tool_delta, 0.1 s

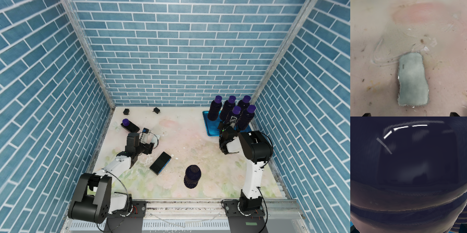R 407 800 616, 48 15 87, 88 -1 -48, 93. L -155 792 457, 30 63 72, 93 -1 -38, 71. Camera 882, 1 76 65, 100 -2 0

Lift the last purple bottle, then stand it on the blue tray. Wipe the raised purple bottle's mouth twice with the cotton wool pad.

R524499453500492500501 L500500500500500500500
